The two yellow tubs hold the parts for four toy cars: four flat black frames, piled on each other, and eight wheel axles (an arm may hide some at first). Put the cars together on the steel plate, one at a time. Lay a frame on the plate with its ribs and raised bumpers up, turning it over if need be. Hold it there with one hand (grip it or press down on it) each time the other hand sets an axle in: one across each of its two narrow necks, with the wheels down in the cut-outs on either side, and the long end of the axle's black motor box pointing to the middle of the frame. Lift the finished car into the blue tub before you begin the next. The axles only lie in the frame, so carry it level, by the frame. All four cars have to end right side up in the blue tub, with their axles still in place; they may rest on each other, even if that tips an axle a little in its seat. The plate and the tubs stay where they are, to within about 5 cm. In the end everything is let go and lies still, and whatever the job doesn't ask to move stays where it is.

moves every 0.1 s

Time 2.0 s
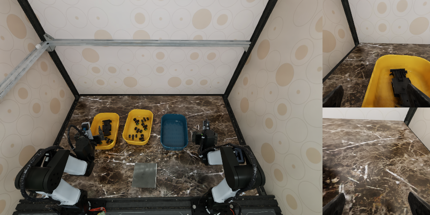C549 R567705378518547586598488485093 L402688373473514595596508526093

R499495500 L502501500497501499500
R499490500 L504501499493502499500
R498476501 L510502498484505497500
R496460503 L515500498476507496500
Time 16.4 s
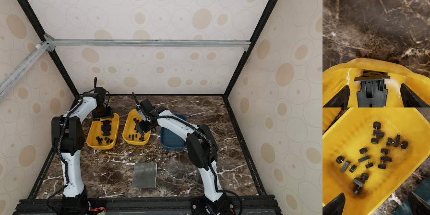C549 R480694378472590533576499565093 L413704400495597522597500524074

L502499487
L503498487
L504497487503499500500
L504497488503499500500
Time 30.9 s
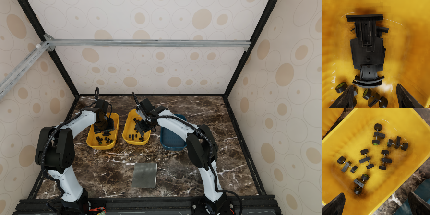C549 R479693378472590534576500565093 L419704380495596526597499525062

L494517499498498500500
L494516499497498500500
L494516498497498500500
L494515499497498500500
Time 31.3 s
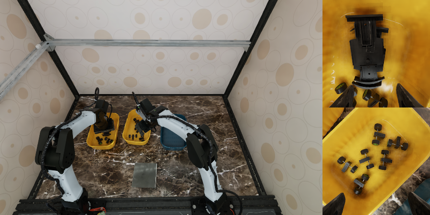C549 R479693378472590534576500565093 L419705380495596526597499525062

L494515499497498500500
L494515499497498500500
L494515499497498500500
L494515499497498500500
L495513499498498500500
L498509499
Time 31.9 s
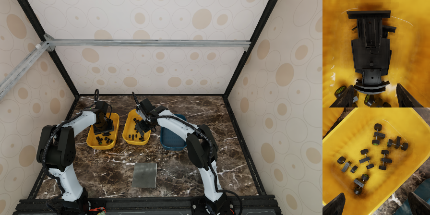C549 R479693378472590534576500565093 L418708380494597524596499526062

L500504499
hold
hold
hold
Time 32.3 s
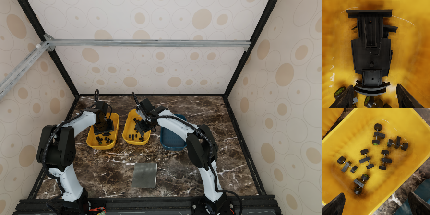C549 R479693378472590534576500565093 L418708380494597524596499527062

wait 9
L500501500
hold
hold
hold
L500500500500500500495
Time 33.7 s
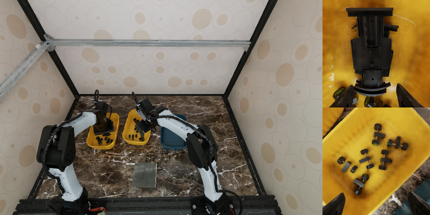C549 R479693378472590534576500565093 L418709379494597524596499527062

L500500500500500500495
L500500500500500500493
L500500500500500500493
L500500500499500500493
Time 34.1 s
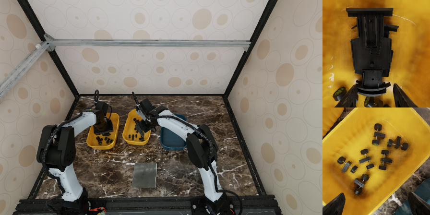C549 R479693378472590534576500565093 L418709379494597524596499527052

L500500500499500500493
L500500500500500500493
L500500500500500500493
L500500500500500500493
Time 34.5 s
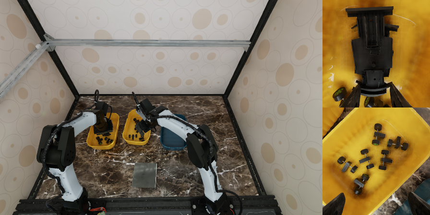C549 R479693378472590534576500565093 L418709379494597524596499527043

L500500500500500500493
L500500500500500500493
L500500500500500500495
L500500500500500500506
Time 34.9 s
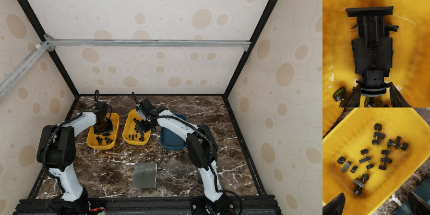C549 R479694378472590534576500565093 L418709379494597524596499527043

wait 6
L500495500
L500490500
L500479500
L500468499
L500451500
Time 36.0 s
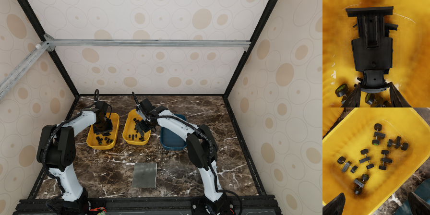C549 R479694378472590534576500565093 L418707379494597522596500527043

L500437501
L502433496502503500500
L505435490502506500500
L514450473500516500500
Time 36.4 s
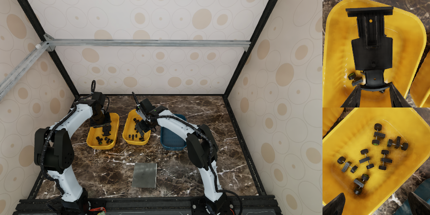C549 R479694378472590534576500565093 L418692380494597525597499526043

L522463462499525501500
R500498500 L535478450499537501500
R500496500 L544491443499545500500
R496495499500493500500 L549500437499552499500
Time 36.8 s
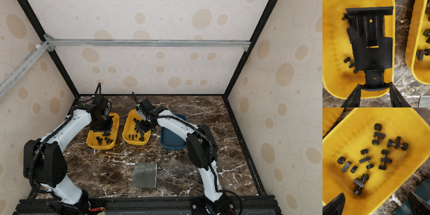C549 R479693379472590534575499566093 L427687365500597523600501493043

R492495498500487500500 L551502439501556499500
R484499497501474500495 L554502440503558497500
R478504494500463500495 L555501442504559496500
R474510491500455499493 L554500445504558496500
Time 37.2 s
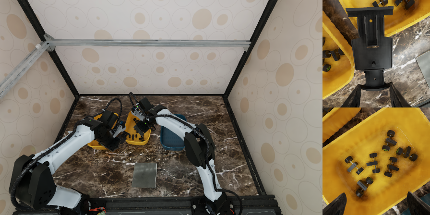C549 R474694379465589527558498581088 L442691345511598516581501441043

R472513489500450499493 L551501447504555496500
R475515487500450499493 L551502445503555495500
R477515486499450500493 L551504442502555495500
R483515485498458500493 L546507448502549495500
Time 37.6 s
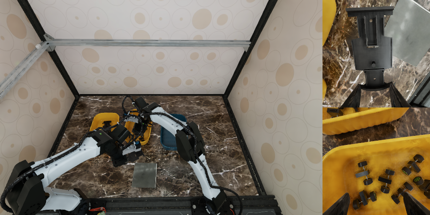C549 R465700378458590513522496598080 L455694329518598509544500410043

R489514485497466500493 L540510456502543494500
R498511484497478500493 L528517470502531494500
R501507487496486500493 L522522480501523494500
R503501489497492501493 L516523490501514495500
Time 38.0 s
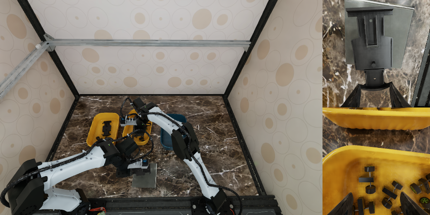C549 R462704377456590502495496600068 L464702317520598502508500400043

R503501491496495500493 L514521495501509495500
R503500492496497500493 L512513499501505495500
R503500492496498500493 L511507499501504495500
R503500493496499500493 L511501499500504495500
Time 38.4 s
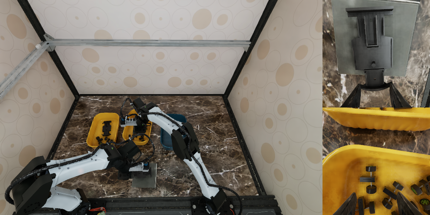C549 R462704377456590501493495600060 L465708316521598502505501400043

R503500493496499500493 L509499498500504496500
R503500493496499500493 L507498497499504496500
R503500493496499500493 L506498496499504497500
R503500493496499500493 L506499495498504497500
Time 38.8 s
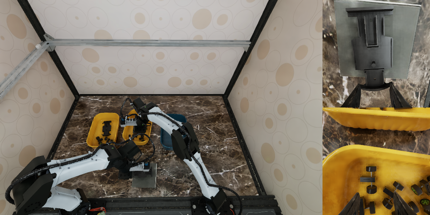C549 R462704376456590501493496600049 L466708317522597503505502400043

R503500493496499500493 L505498495498503497500
R503500495497499500493 L505498495498503497500
R502500497498499500493 L505498495498503498500
R502500498499499500493 L505498495498503498500
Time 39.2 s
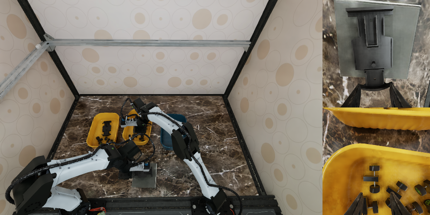C549 R462704375456590498492498600040 L466708317523597503505502400043

R501500498499499500493 L505498495498503498500
R501500499499500500493 L505498495498503497500
L505498495498503497500
L505498496499503498500
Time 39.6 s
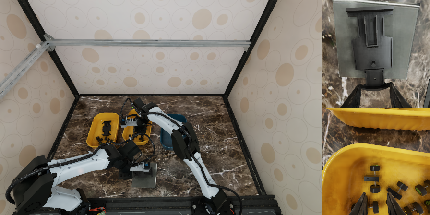C549 R462704375456590498492498600032 L466708317523597502504501400043

L504498496499503498500
L504498496499503498500
L504498497499503498500
L504498497499502498500
L504498497499502498500
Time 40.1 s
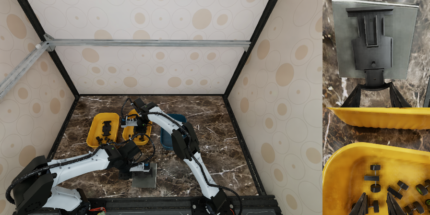C549 R463704375456590497492499600032 L466708317523597502504501400043

L504498497499502498500
L504498497499502498500
L504498497499502498500
L504498497
L503498498
L502498499
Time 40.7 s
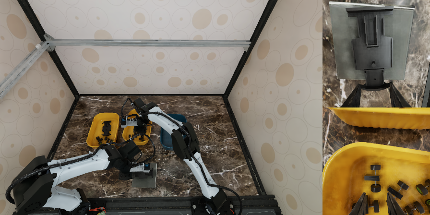C549 R463704375456590497492499600031 L467708316524597501503500400043

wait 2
R500501500 L501500500
R499502500 L501502500
R499508500 L501507500
R499513500500501500500 L500512500
